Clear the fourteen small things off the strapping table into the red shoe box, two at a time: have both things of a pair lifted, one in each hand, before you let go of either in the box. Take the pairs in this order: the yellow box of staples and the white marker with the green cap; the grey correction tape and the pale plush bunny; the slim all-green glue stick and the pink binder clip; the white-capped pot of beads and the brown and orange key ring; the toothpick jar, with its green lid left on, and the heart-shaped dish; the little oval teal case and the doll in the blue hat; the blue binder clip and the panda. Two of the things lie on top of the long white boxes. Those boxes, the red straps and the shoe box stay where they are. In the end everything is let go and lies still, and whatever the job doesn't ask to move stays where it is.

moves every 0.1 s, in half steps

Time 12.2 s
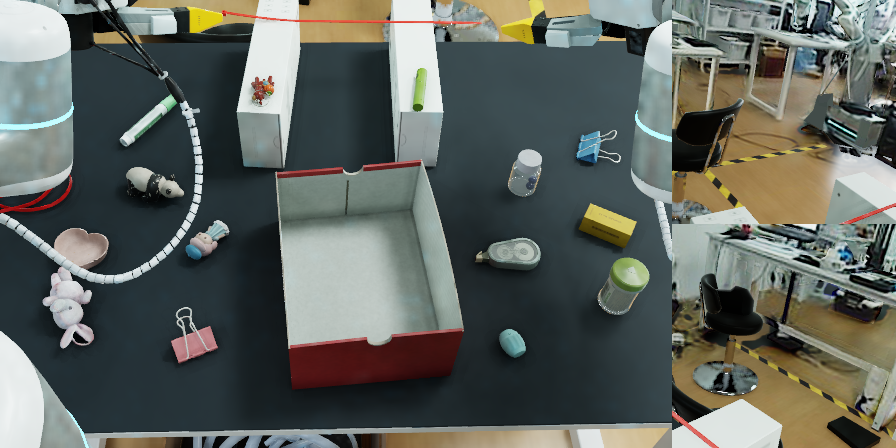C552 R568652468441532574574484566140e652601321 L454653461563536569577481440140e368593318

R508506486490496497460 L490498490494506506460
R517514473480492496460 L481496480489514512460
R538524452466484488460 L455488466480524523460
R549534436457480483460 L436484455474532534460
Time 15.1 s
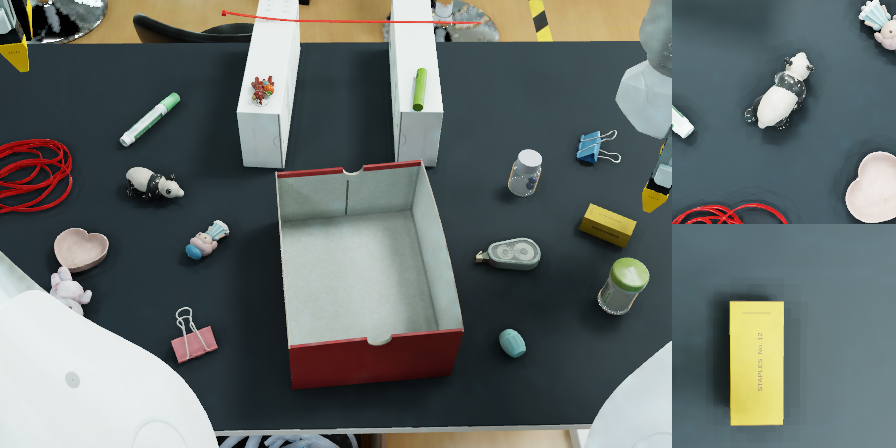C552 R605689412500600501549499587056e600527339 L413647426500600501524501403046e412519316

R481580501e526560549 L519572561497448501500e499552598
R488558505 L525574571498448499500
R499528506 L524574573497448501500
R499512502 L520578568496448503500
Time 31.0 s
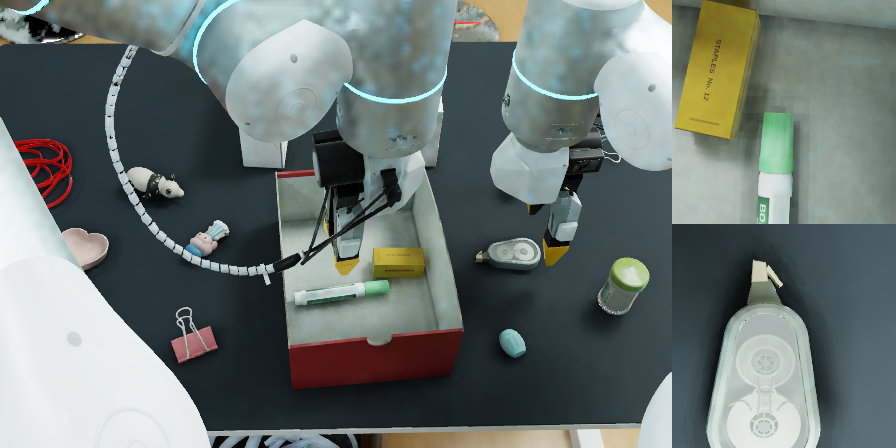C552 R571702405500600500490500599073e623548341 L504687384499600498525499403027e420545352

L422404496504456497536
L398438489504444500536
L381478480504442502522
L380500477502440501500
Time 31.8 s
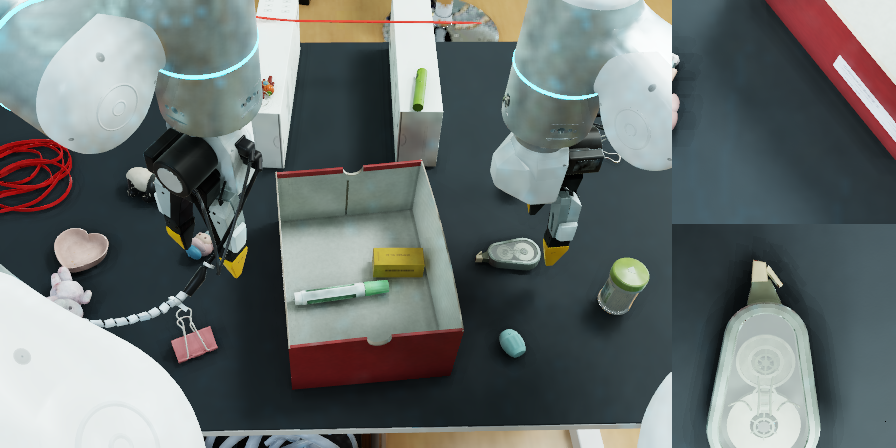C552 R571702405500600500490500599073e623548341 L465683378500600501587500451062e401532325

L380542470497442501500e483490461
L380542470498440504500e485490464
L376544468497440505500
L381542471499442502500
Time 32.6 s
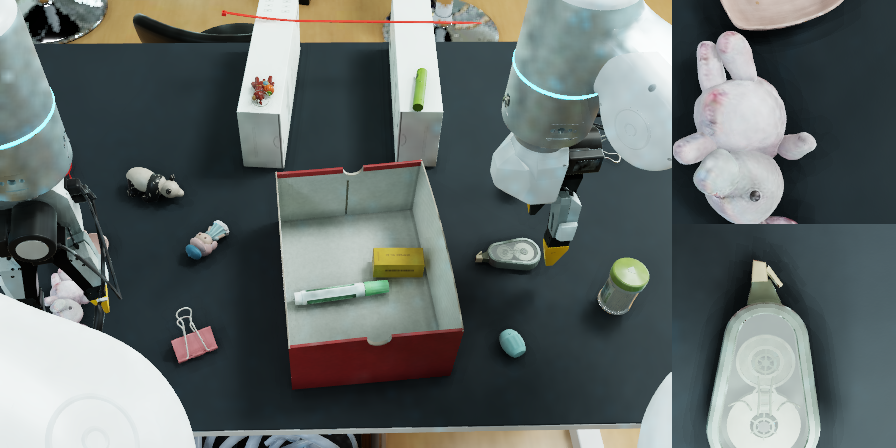C552 R571702405500600500490500599073e623548341 L425698369500600500597500524062e391534313

L465512492500484500500e501498498
L484506491
L496502495
hold
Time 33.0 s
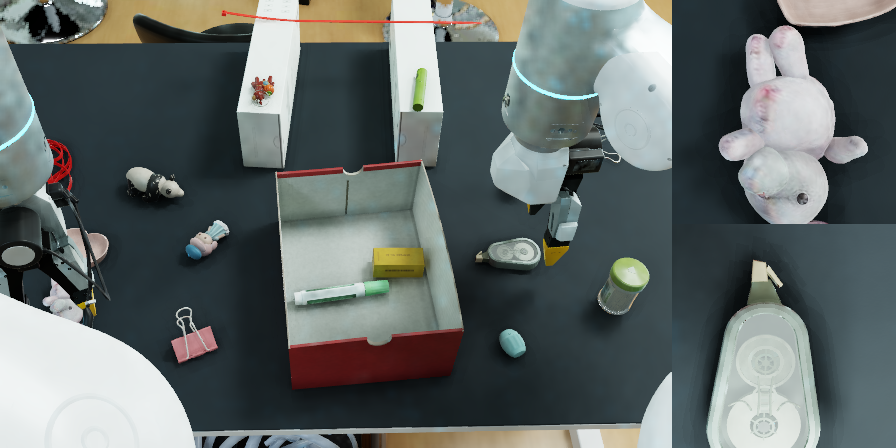C552 R571702405500600500490500599073e622548341 L422699368500600500596500529063e391535313

hold
R491508500 L496512516
R483518498 L492524530
R479528497 L488542542
R481534497501502498500 L487554543
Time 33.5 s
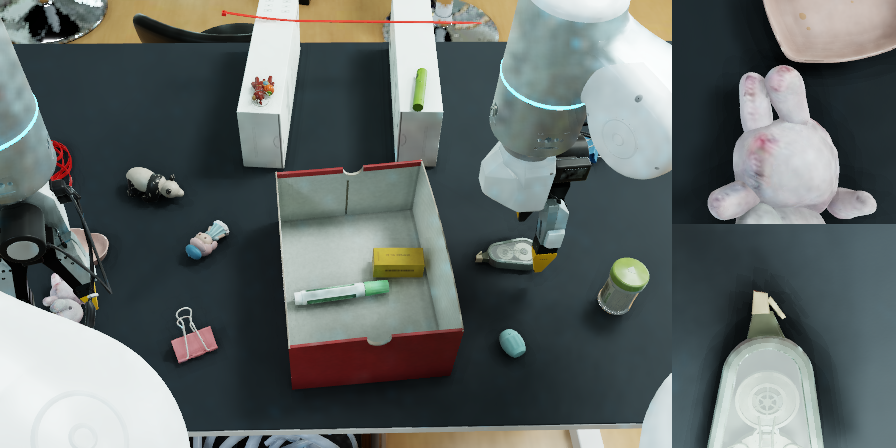C552 R567705404500600500490500599073e621550344 L421703372500600500596500529063e390538317

R489530499 L491550529
R494524499 L495540513502500501500
R501512503500500500460 L498522504502500501460
R504504502500500500460 L499510497499500502460
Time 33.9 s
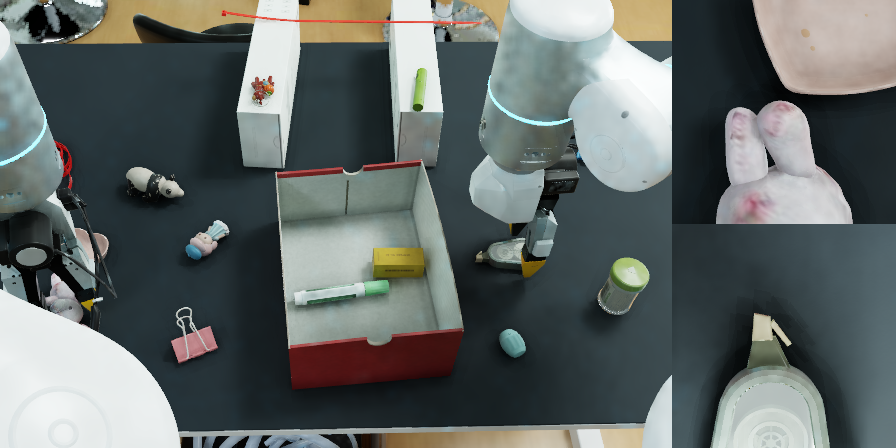C552 R565710404500600500490500600052e619553348 L420710376500600500596500529039e388545324

R504500502500502500460 L500502500500500500460
R504498502500502500460 L499500502500500500470
R504498502500500500460 L497500501500500500473
R502500501500500500460 L499500502500500500473
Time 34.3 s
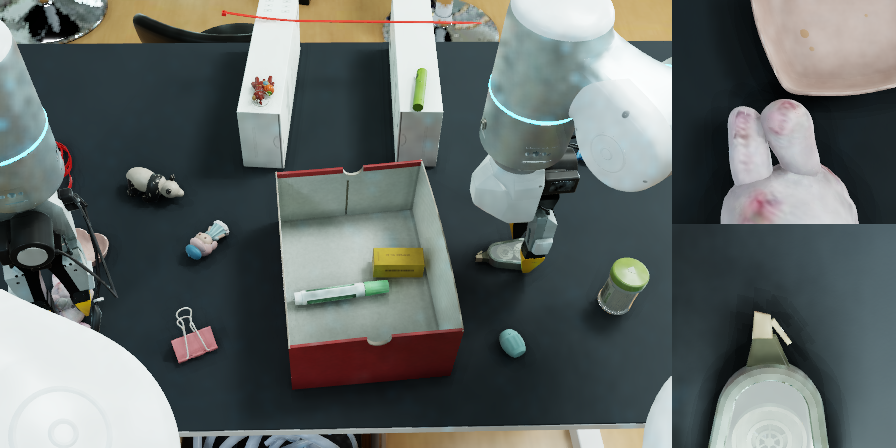C552 R566710404500600500491500600044e619552347 L420710376500600500596500529028e389545324

L500500500500500500473
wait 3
R500476500 L500486500
R500452500 L500474500
R495408504 L501448503
R493378501 L504428502
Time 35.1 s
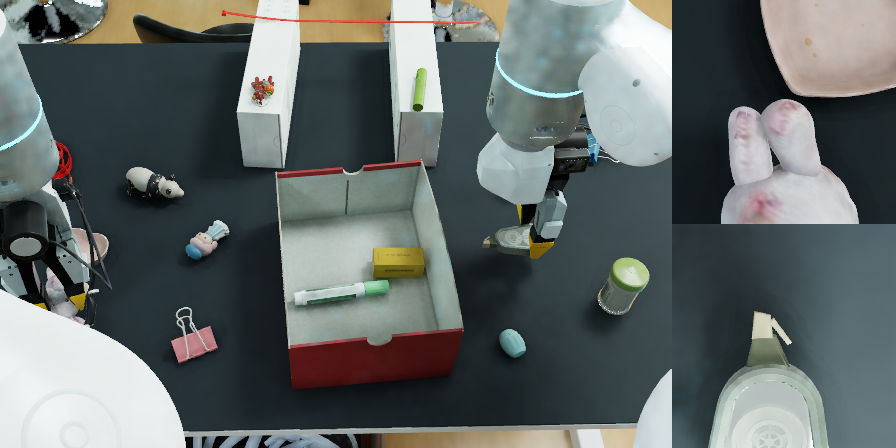C552 R566698403501600499491501600044e620546341 L419704376499600499596501528028e390540319

R461370504504512502490 L511410506503506499490
R434380500504522500490 L518400508503512499490
R396416493502526501490e439446503 L532402513503520499490
R377448491502534501490 L542410519504530497490
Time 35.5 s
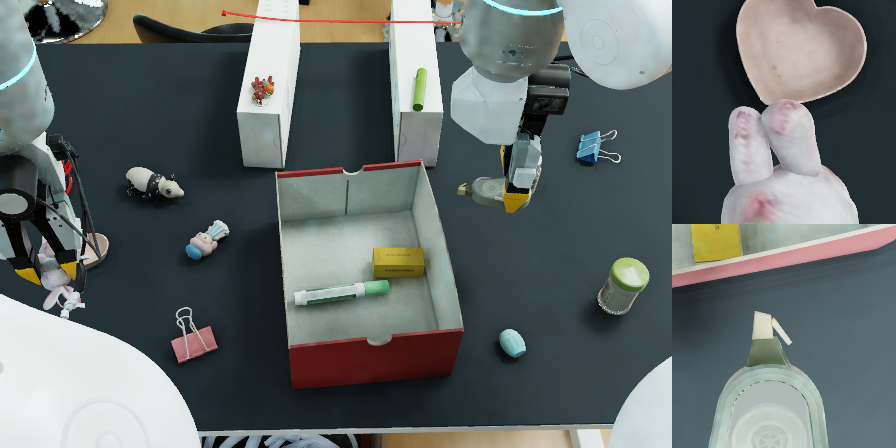C552 R553677403500600500513500599044e614534335 L422687376499600499599501516028e394530309

R370480487500536500490 L556428519504538497490
R365496485500534500490 L564440521503544499490e527472488
R368506486498534499490 L569458520503550499490e526480507
R368508491500534500490e441532566 L574470518503552499490
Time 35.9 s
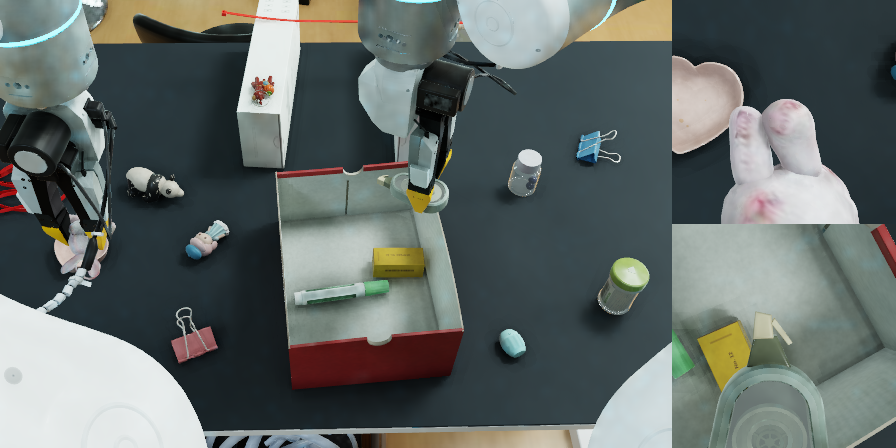C552 R530675400500600500539500592044e598531344 L432677380499600501599501487028e398525306

R372530491500534500490e449552572 L575484514500554500490
R371548493501532503490 L575492517500556500490
R404586492500522500490 L572498515500550500490
R430616491498512499490e442588575 L568500513498546499490
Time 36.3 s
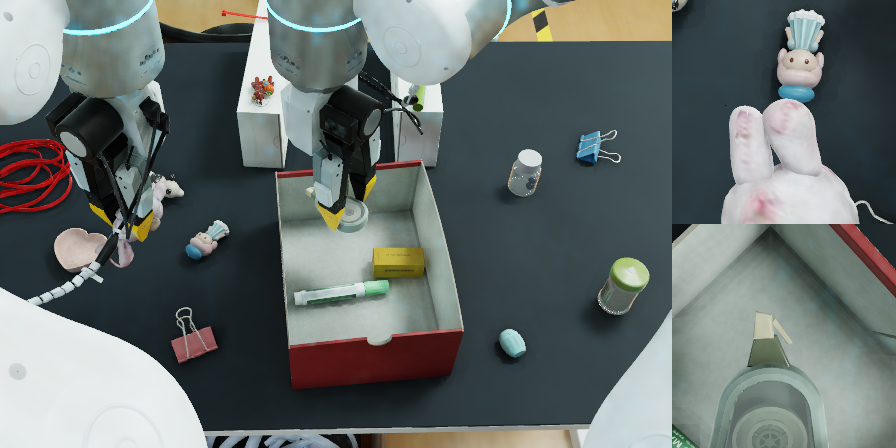C552 R506684399499600501561500579044e586541358 L444675383499600501588501452028e399526311

R465620490496506498490e469594565 L552502508498534499490
R482610492 L539502508501522498490
R495578497 L520502502500512500490
R500556496 L510500499
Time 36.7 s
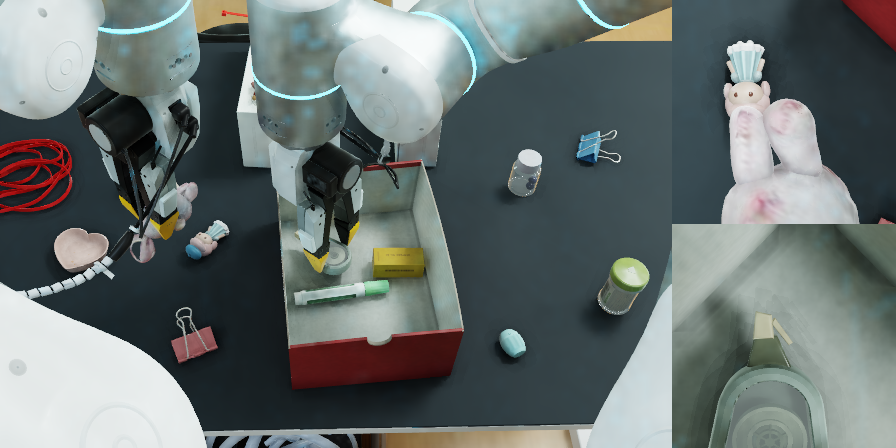C552 R502705398500600499563500578044e579556368 L451675385500600501578501437028e400528315

R499526497500500500514e514536512 L504500497
R501510498501500498512e526530507
R496502500500500500509
R498502499
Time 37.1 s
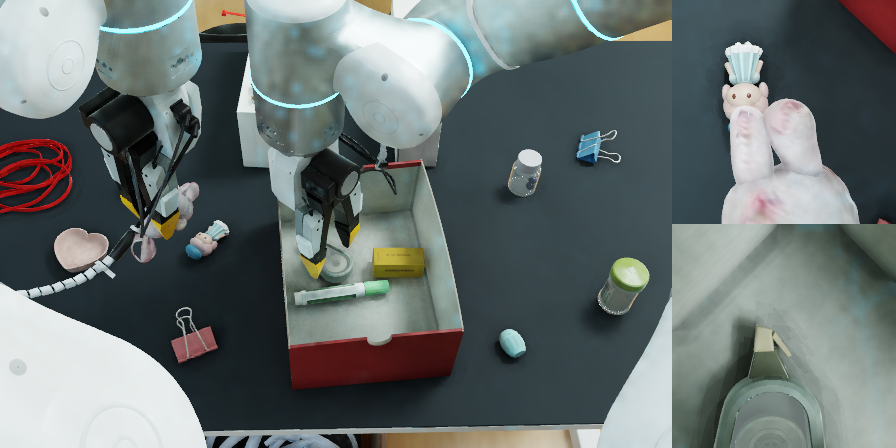C552 R501707398500600500563500578055e582560370 L452675385499600501577501437028e400528315

R500504496
R499502497
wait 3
R500480500
R501460498
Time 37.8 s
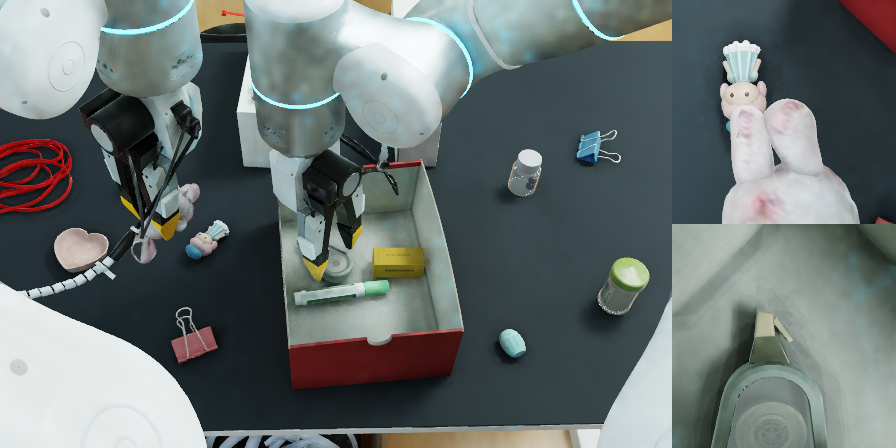C552 R502706398501600499563500578055e583559369 L452675384499600501577501436028e400528315

R501418507501502503500
R507388513501506503500
R516380536503518504500 L516500504500512500490
R526386553504528502500 L530500508500524500490
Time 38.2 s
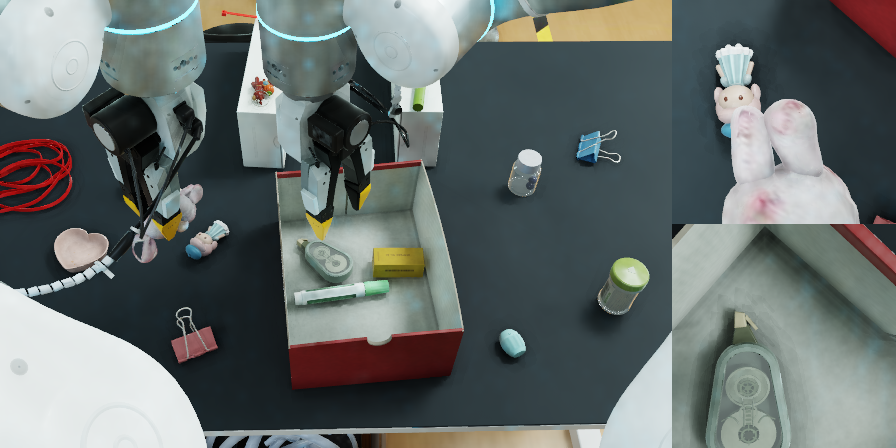C552 R505686401501600499569501572055e591551363 L453675385499600500573501432028e400528317

R542412569502542501488 L558500514501544498490
R547432585504550502488e531478474 L579500519499560497490
R559460596503554499494 L595500523499566497490
R559476596503556499500 L600500526501570498490
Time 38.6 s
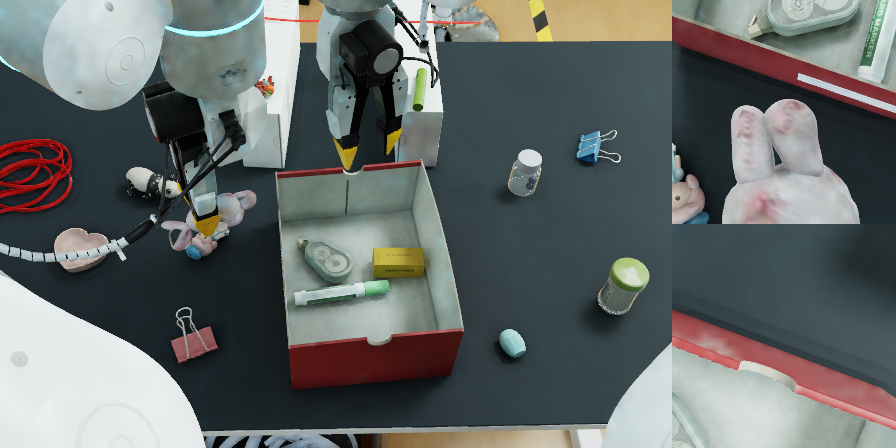C552 R513675416499600499591501542044e596547358 L467675388499600500537500407028e402532325

R563490597503558499500 L603500525501570498490
R564498595501558498500 L603500525501570498490e530522562
R564500595501556498500 L603500525501568498490e533522560
R558502589501552498500 L598500522500568500490
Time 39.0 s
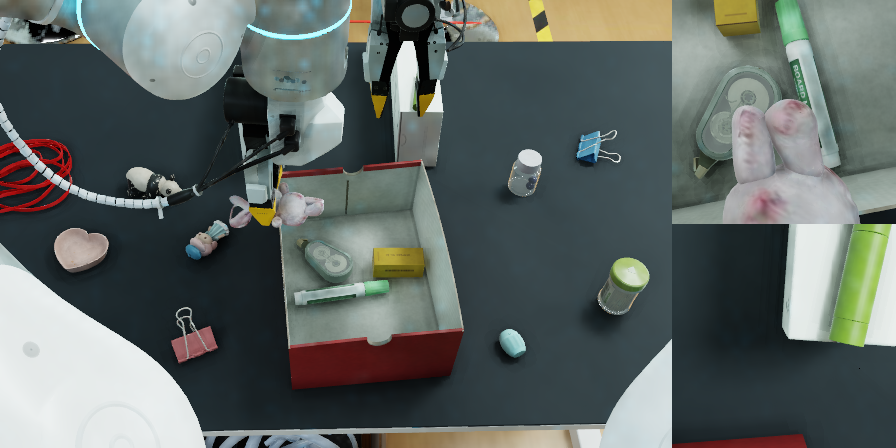C552 R524673435499600500600501502044e595547359 L485675392499600500485500401028e407537336

R546502566501540498500 L595516523500568500490
R535502549501528498500 L595532523501566498490
R517502523500512500500 L568574513499548497490
R508502507 L544608506498530499490
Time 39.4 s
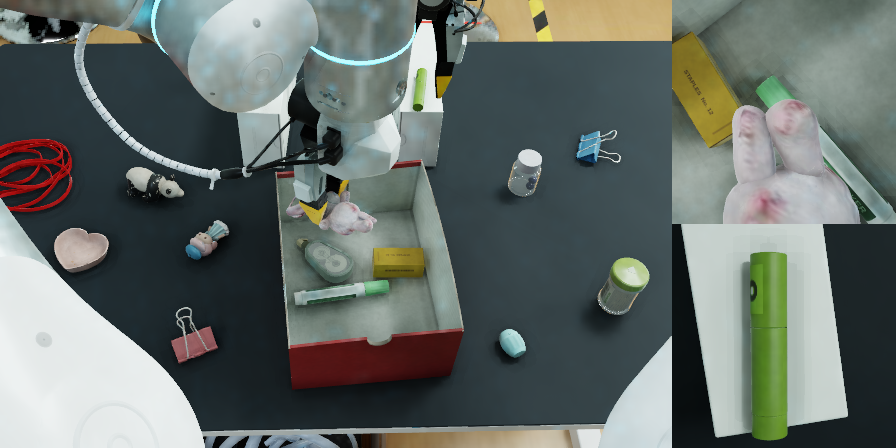C552 R530673443500600500599500485044e594548360 L500681396501600502449502414028e412543347

L511614497496514503490
Re508510502 L498604492
Re510510503 L491576495
L490556497
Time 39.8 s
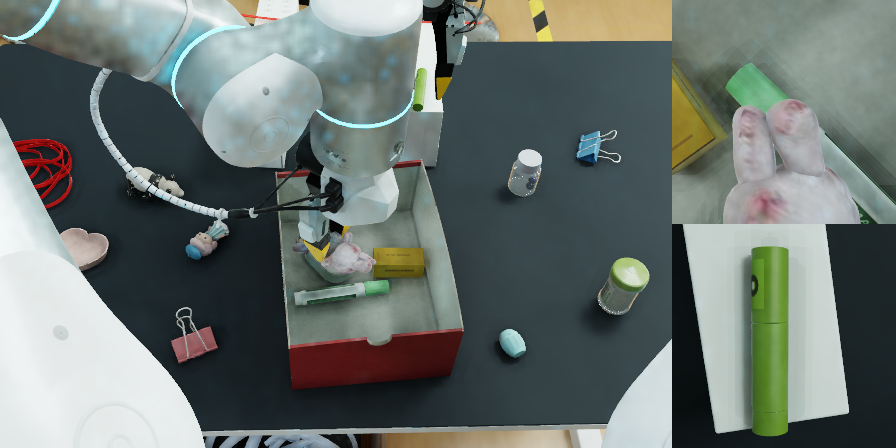C552 R530674443499600500599501485044e595549360 L501701396500600501443500418028e420552357

L496528500498498499517
L496510500500498500517
L498500504500498500513
L502498505
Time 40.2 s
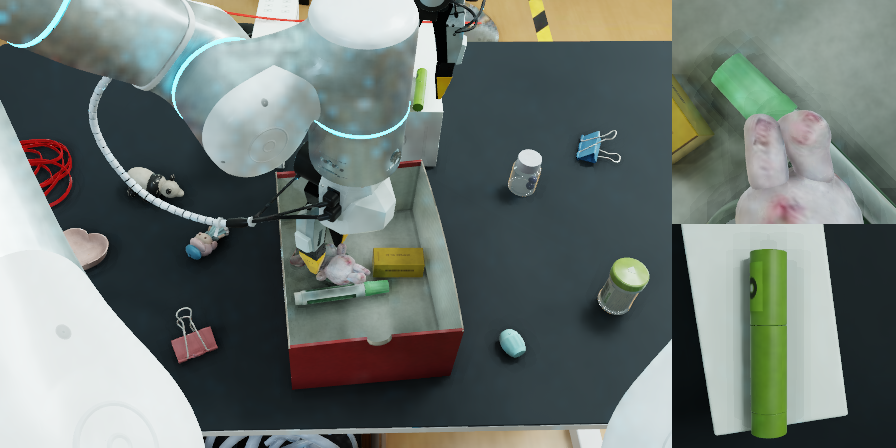C552 R530674443499600500599501485044e595549360 L500704395500600500443500418043e421553359

L500498504
L500498504
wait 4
L503476499
L504452500
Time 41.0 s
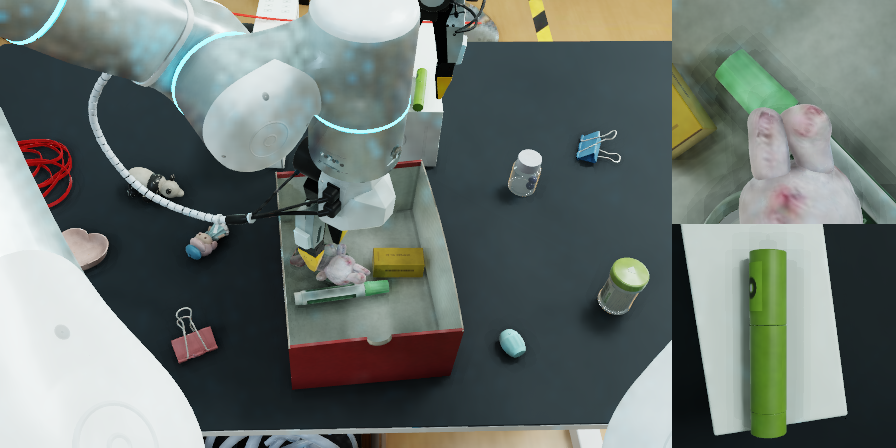C552 R530674443499600500599501485044e595549360 L500701396499600500444499417043e419552357

L501408498501504498500
L492376493501508498500
L452382480504518497535
L415404467506528497535
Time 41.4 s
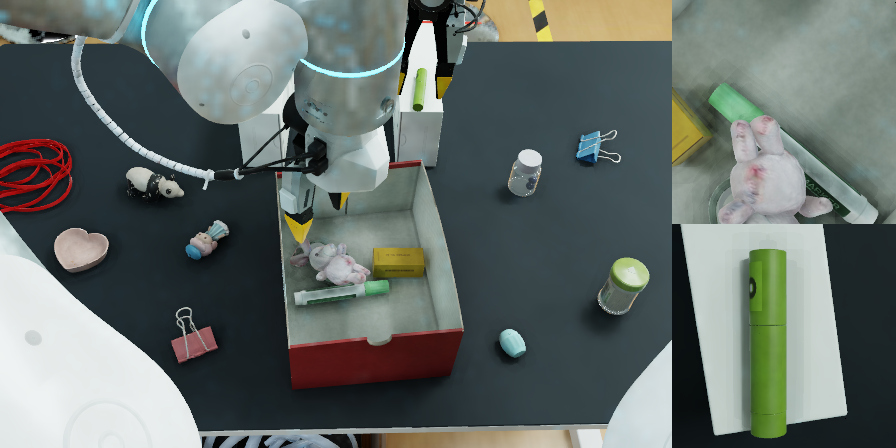C552 R530674443499600500599501485044e595549360 L496682392500600499434500425066e408544343

L380448445503528499520
L367476438502528501500
L362504435499528502500
L365520434499526502500
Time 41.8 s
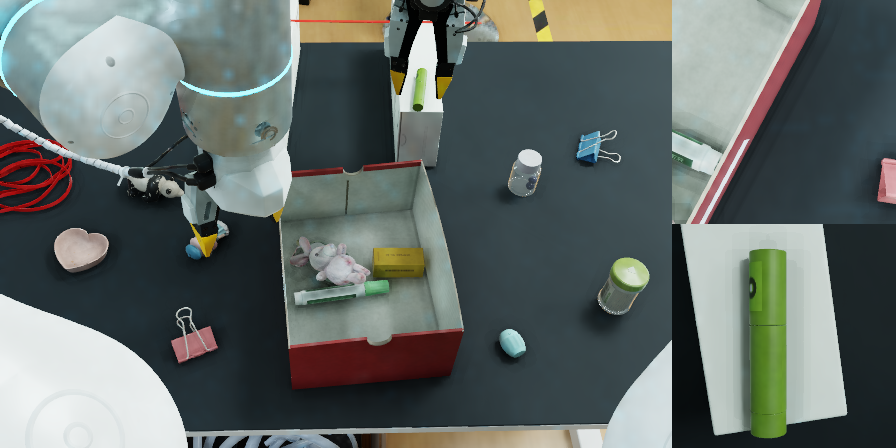C552 R530674443500600500599501485044e595549360 L473678382500600501416500446078e390541320

L381556443499520502500e443510405
L400584449498516499500e459524445
L438586459496508500500
L469576474
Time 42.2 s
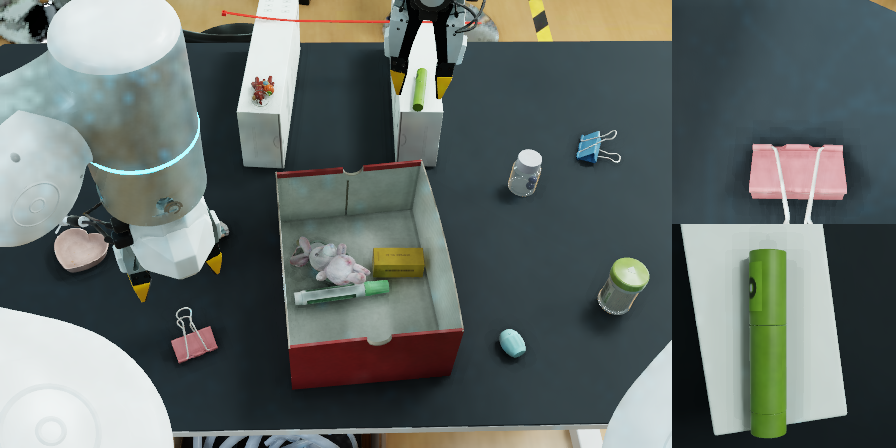C552 R530674443500600500599501485044e595549360 L457692375500600501411501455078e381545310

L491544491
L498520495
L501504498
hold
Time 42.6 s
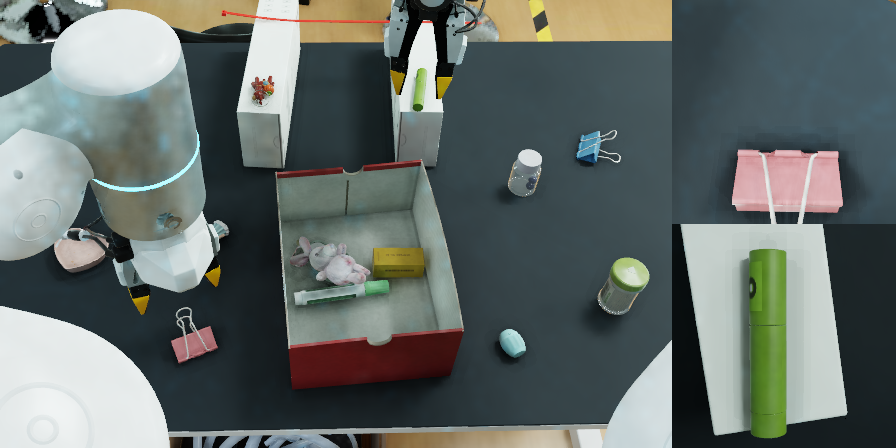C552 R530674443500600500599501485044e595549360 L457695374500600500411500455078e381547313

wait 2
R504508518 L505518487
R506516535 L511536476500502500500
R507528550 L515560465
R507536554498498499500 L514574462499504502500
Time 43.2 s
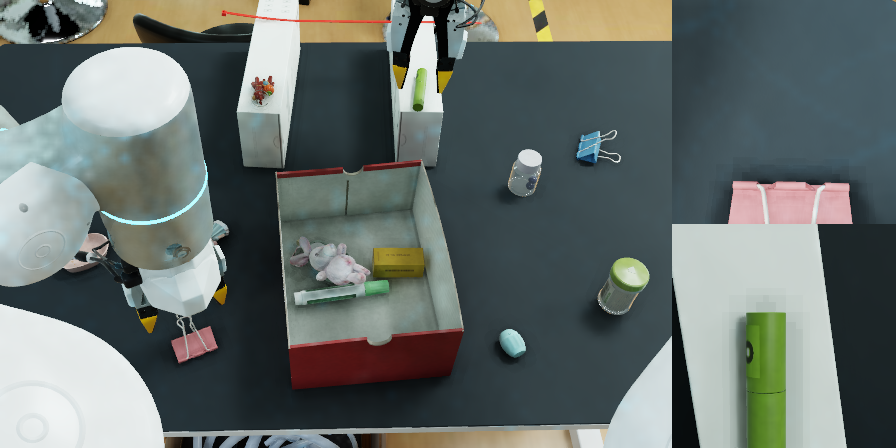C552 R531677450500600500599500486044e592554364 L458703370500600502411501455078e381551318

R505536537 L509564471
R502532522 L507548483
R500518509500500500460 L502526496497500501460
R500504504500500500460 L499510497497500501460
